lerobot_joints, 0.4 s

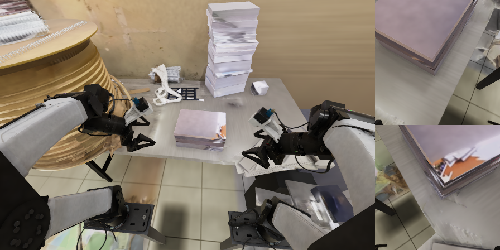R joints -25 59 44 -65 -47 -77, 206 -190 151, 42 61 -67, 83 -56 1, 90. L joints 13 66 48 -57 46 71, 233 158 153, 33 -67 -67, -90 -43 -1, 94. Camera -84 -20 552, 67 8 -74, 8 -100 -4
{"right_j1.pos": -25.4, "right_j2.pos": 58.9, "right_j3.pos": 43.9, "right_j4.pos": -65.3, "right_j5.pos": -46.7, "right_j6.pos": -77.5, "right_grip.pos": 95, "left_j1.pos": 12.9, "left_j2.pos": 66.1, "left_j3.pos": 47.6, "left_j4.pos": -57.4, "left_j5.pos": 46.4, "left_j6.pos": 71.0, "left_grip.pos": 99}

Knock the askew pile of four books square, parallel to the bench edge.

{"done": true}
